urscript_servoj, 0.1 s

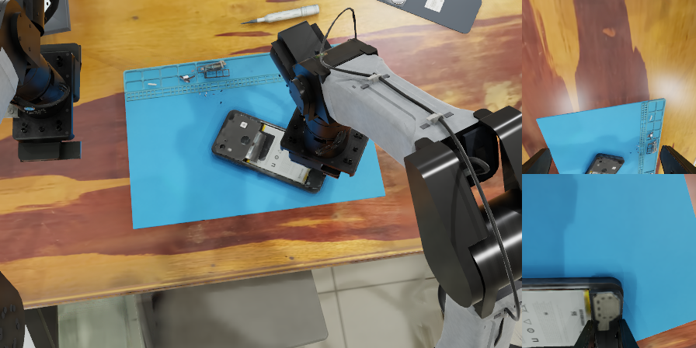R joints 19 111 73 -53 0 50, 321 -119 22, -2 0 -100, -52 -86 1, 20. L joints -5 108 94 -68 0 -90, 385 200 136, 15 -2 -99, 99 -8 15, 91. Camera 15 -6 838, 35 -3 -94, -14 -99 -2
servoj([0.3321, 1.9354, 1.2714, -0.9233, -0.0043, 0.8779]) # right
rq_move(200) # right
servoj([-0.0797, 1.8769, 1.6456, -1.1942, 0.0035, -1.5662]) # left
rq_move(3) # left

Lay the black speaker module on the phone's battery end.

servoj([0.3336, 1.9354, 1.2714, -0.9233, -0.0043, 0.8807]) # right
rq_move(144) # right
rq_move(1) # left
